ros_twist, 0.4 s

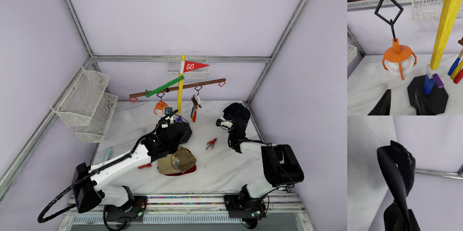R 435 -340 147, 88 -38 -30, 28 -9 95, 4. L 314 103 310, 95 13 -29, 10 -99 -11, 34. Camera -130 74 885, 64 -2 -77, -1 -100 1

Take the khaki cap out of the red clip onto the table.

right_twist: {linear: {x: 0.000, y: 0.000, z: 0.000}, angular: {x: 0.00, y: 0.00, z: 0.00}}
right_gripper: {position: 0.000}
left_twist: {linear: {x: -0.084, y: 0.013, z: -0.061}, angular: {x: 0.30, y: 0.14, z: -0.32}}
left_gripper: {position: 0.034}
